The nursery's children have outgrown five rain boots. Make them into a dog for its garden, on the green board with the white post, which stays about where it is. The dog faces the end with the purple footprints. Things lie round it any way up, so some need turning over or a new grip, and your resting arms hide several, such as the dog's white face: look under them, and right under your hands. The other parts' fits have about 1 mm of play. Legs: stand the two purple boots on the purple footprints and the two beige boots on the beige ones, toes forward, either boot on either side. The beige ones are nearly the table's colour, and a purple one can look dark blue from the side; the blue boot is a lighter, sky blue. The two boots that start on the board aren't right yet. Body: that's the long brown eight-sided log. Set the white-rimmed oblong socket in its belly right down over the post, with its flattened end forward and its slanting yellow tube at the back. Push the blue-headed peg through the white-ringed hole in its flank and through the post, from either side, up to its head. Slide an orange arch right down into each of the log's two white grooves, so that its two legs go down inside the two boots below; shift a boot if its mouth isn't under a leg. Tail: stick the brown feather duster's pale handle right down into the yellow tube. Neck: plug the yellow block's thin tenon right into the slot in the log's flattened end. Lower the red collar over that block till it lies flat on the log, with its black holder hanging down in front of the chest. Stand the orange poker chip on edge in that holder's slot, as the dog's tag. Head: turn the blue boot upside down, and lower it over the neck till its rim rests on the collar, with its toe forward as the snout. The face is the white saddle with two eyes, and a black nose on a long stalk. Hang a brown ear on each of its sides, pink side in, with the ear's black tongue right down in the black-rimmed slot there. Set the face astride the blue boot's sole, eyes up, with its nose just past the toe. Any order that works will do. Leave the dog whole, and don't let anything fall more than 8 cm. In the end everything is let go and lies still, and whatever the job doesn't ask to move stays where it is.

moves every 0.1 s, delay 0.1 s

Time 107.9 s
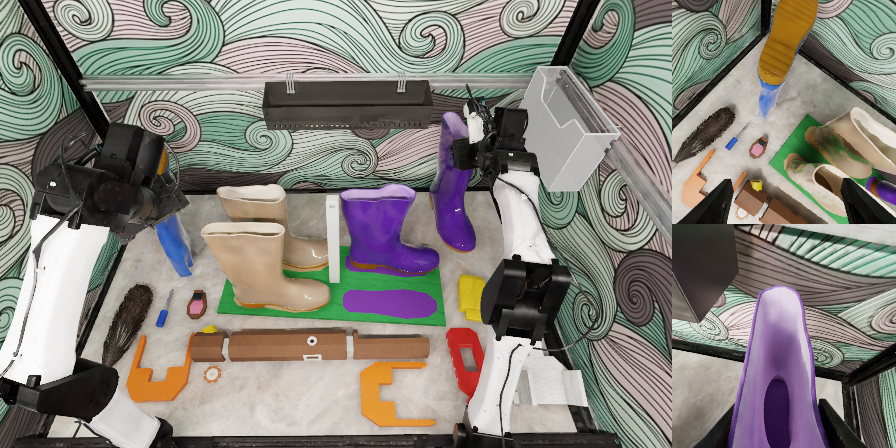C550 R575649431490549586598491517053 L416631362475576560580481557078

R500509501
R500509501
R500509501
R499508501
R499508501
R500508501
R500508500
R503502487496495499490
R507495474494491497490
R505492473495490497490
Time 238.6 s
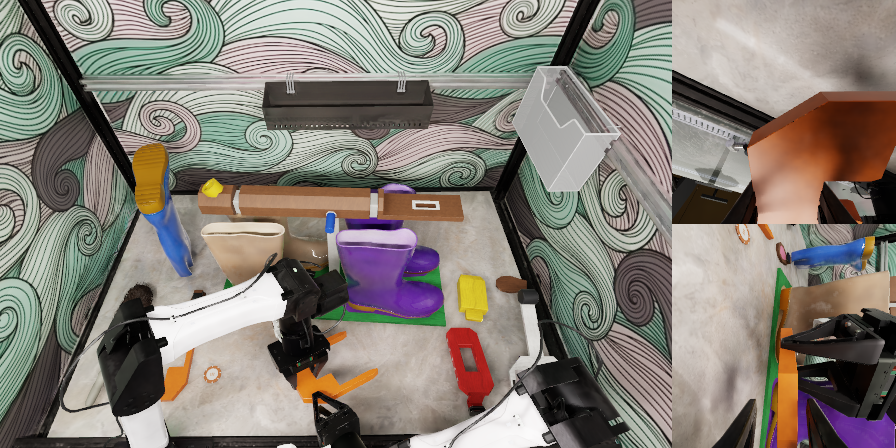C550 R490690297450534579494407536037 L483694306506593464586514549040

R498497499
hold
hold
hold
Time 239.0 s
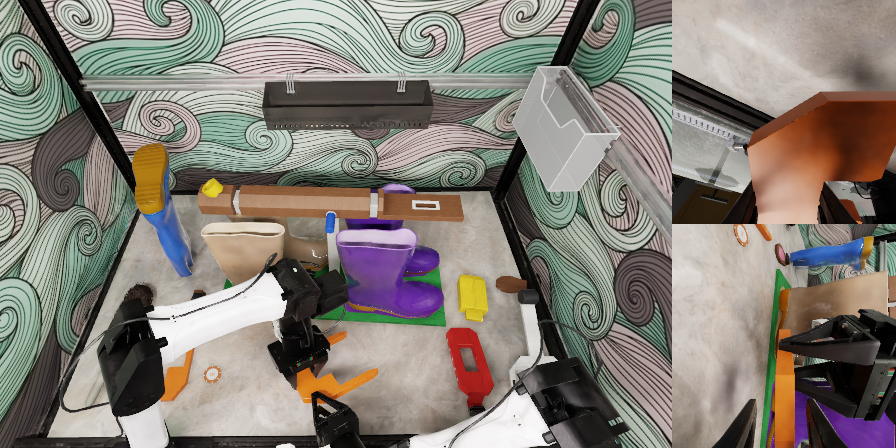C550 R489690297450534579495407537037 L483694306506593464586514549040

R496501505
R493503509
R492504510
R492506508
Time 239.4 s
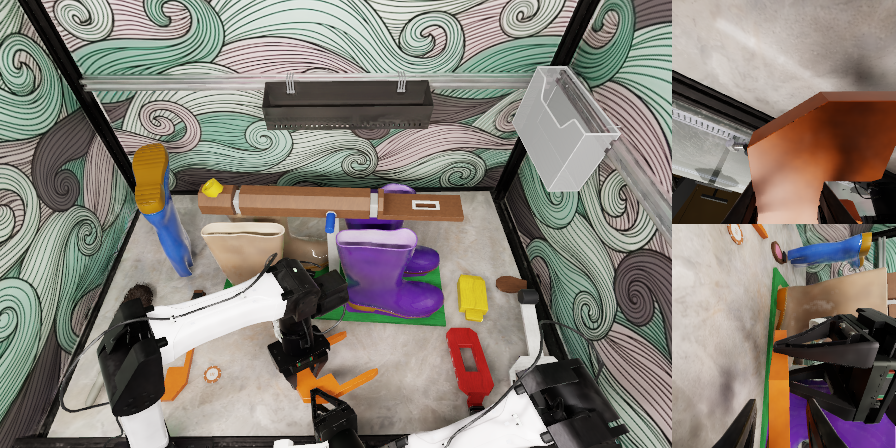C550 R488689299451533580497407537037 L483694306506593464586514549040

R493507506500497499500
R494509506500497498500
R496510505500497498500
R496510505499497498500
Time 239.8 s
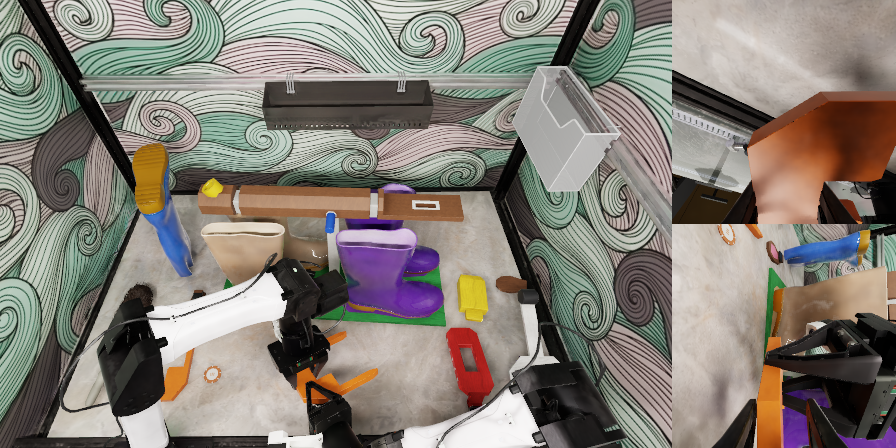C550 R486689301451533581498407537037 L483694306506593464586514549040

R496510505499497498500
R497509504500497498500
R498509502500497498493
R499509501500497497493
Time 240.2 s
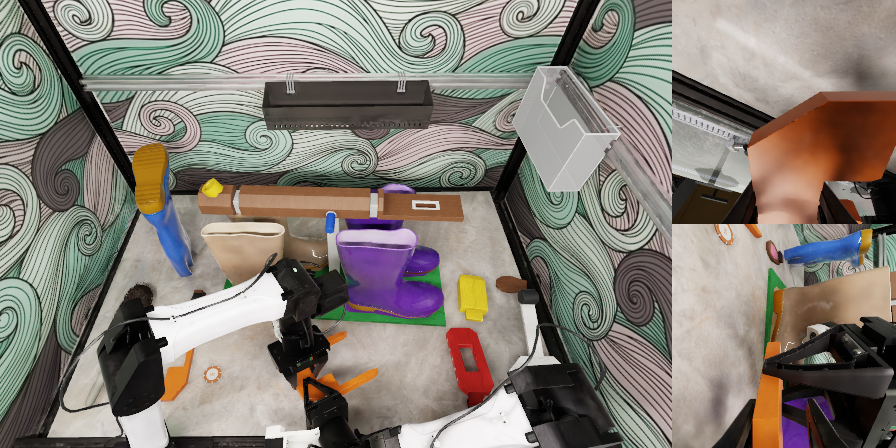C550 R485690303451533581498407537035 L483694306506593464586514549040

R499508500500497498489
R500508500500497498492
R501507500
R501505500
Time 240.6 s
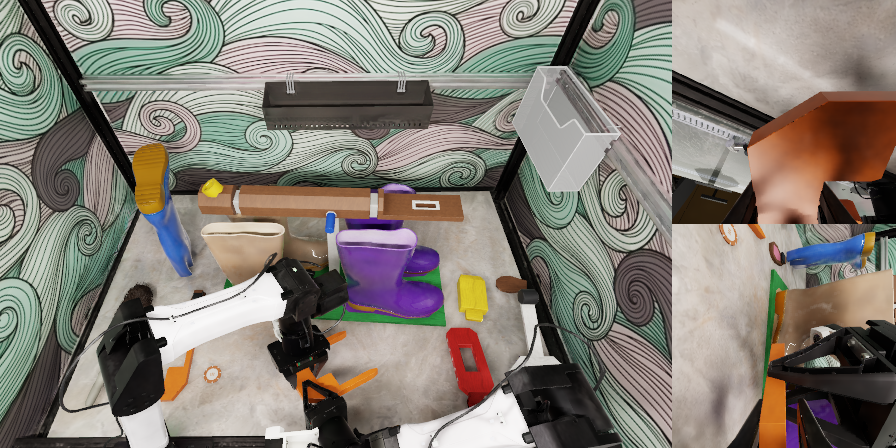C550 R485691303450533580497407537023 L483694306506593464586513549040

R501505500
R501504500
R500503500499499499489
R500501500499499499489
